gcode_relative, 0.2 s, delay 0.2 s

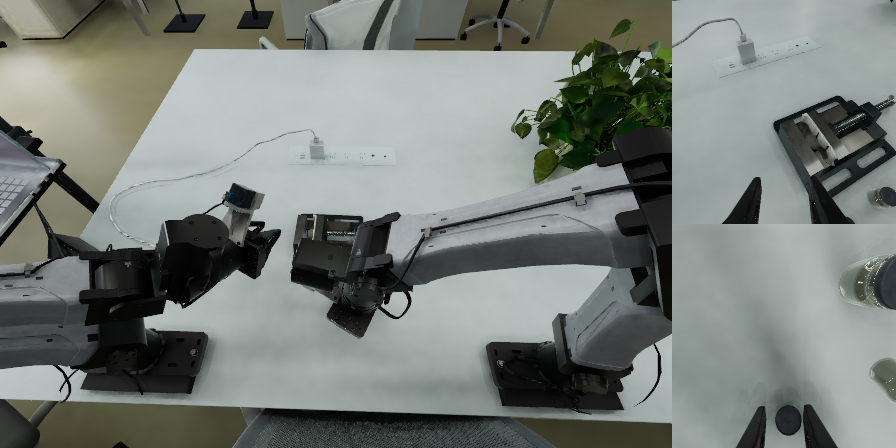R 79 -13 23, 3 7 -100, 88 -47 -1, 28. L 203 150 108, 77 -41 -48, -47 -88 0, 36. Camera -83 5 563, 56 3 -83, 3 -100 -1

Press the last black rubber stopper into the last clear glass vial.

T1 G91 G1 X-0.2 Y-0.4 Z-0.3 A0.0 B0.0 C0.0 S28.6
T2 G91 G1 X0.0 Y0.0 Z0.0 A0.0 B0.0 C0.0 S36.6
